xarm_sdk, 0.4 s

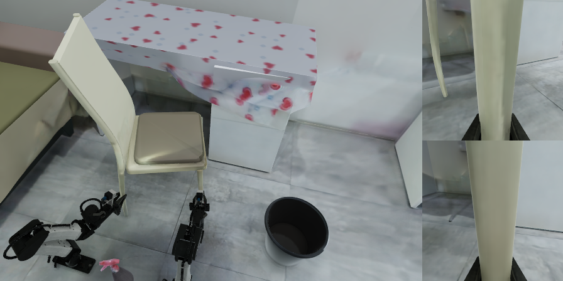R 453 -226 184, 97 22 6, 21 -98 4, 24. L 312 147 200, 95 -30 1, -30 -95 -6, 26. Camera -325 -431 1453, 67 15 -73, 27 -96 5
right.set_servo_cartesian([453.3, -226.4, 184.2, 36.8, -85.8, 155.6])
right.set_gripper_position(218)
left.set_servo_cartesian([312.1, 147.2, 199.7, -81.4, -86.6, -115.9])
left.set_gripper_position(236)

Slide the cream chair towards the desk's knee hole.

right.set_servo_cartesian([508.0, -214.2, 164.5, 150.0, -89.9, 50.2])
right.set_gripper_position(0)
left.set_servo_cartesian([305.7, 119.1, 184.1, -164.5, -88.6, -26.7])
left.set_gripper_position(0)
